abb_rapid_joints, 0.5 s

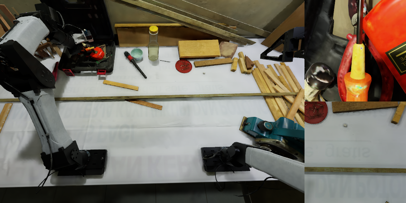R joints -13 76 96 -81 -6 -13, 281 -356 322, 48 -1 -88, 1 -100 1, 95. L joints 13 149 138 -55 12 78, 588 412 69, 43 -11 -89, -85 -39 -36, 20. Camera 63 10 539, 36 -1 -93, -2 -100 0
T_ROB_R: MoveAbsJ [-13.1,76.5,95.5,-81.2,-5.8,-12.6], vmax, fine, tool0;
T_ROB_R: g_MoveTo 94.6;
T_ROB_L: MoveAbsJ [13.2,149.2,138.3,-55.1,12.1,78.4], vmax, fine, tool0;
T_ROB_L: g_MoveTo 19.7;

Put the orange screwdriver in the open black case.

T_ROB_L: MoveAbsJ [13.0,149.5,137.2,-53.0,13.1,78.8], vmax, fine, tool0;
T_ROB_L: g_MoveTo 6.4;
